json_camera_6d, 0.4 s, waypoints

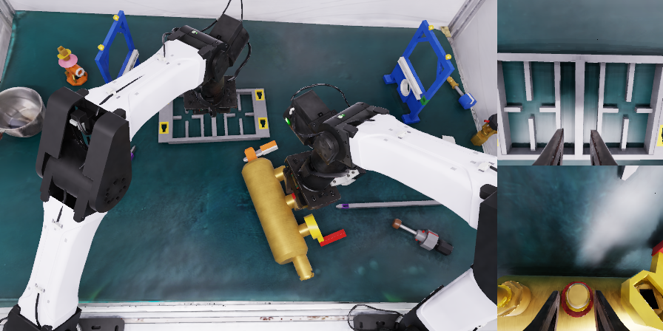R 92 63 721, -24 49 84, 33 85 -40, 36. L -81 -128 809, -5 18 98, 100 -6 7, 23. Camera 724, 5 -44 -90
{"right": {"position": [0.092, 0.063, 0.721], "rotation": [0.911, -0.183, 0.369, 0.333, 0.854, -0.399], "gripper": 0.036}, "left": {"position": [-0.081, -0.128, 0.809], "rotation": [-0.070, -0.983, 0.172, 0.996, -0.059, 0.066], "gripper": 0.023}}

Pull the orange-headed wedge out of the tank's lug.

{"right": {"position": [0.092, 0.063, 0.721], "rotation": [0.909, -0.194, 0.369, 0.342, 0.852, -0.395], "gripper": 0.000}, "left": {"position": [-0.080, -0.128, 0.808], "rotation": [-0.069, -0.983, 0.171, 0.996, -0.058, 0.069], "gripper": 0.024}}
